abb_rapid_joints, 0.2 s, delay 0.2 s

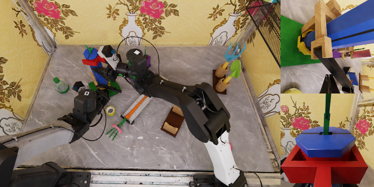R joints 40 132 96 34 -34 -4, 425 187 225, 26 97 -3, 96 -26 6, 48. L joints -26 83 27 27 -11 -65, 361 168 111, 86 -20 -47, 27 -60 75, 0. Camera 10 -9 726, 49 3 -87, 2 -100 -2
T_ROB_R: MoveAbsJ [40.4,131.8,95.7,34.0,-34.0,-4.1], vmax, fine, tool0;
T_ROB_R: g_MoveTo 48.1;
T_ROB_L: MoveAbsJ [-26.1,82.7,27.4,26.7,-11.0,-64.6], vmax, fine, tool0;
T_ROB_L: g_MoveTo 0.0;

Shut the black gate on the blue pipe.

T_ROB_R: MoveAbsJ [40.4,132.0,95.6,32.9,-34.0,-4.2], vmax, fine, tool0;
T_ROB_R: g_MoveTo 5.3;
T_ROB_L: MoveAbsJ [-27.6,79.8,26.2,26.8,-12.0,-66.0], vmax, fine, tool0;
